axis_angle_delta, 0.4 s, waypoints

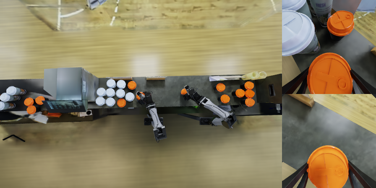R 311 -23 110, 42 24 -88, 51 -86 1, 87. L 276 452 101, 40 50 -77, 77 -63 -1, 87. Camera 197 450 1398, 8 0 -100, 0 -100 0

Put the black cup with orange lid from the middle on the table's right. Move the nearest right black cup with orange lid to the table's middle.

right position: -0.7 -1.7 3.1; rotation: 0.36 -0.23 0.91 0.4; gripper: 8.5
left position: -0.4 -2.3 2.9; rotation: 0.26 -0.21 0.94 2.6; gripper: 8.6
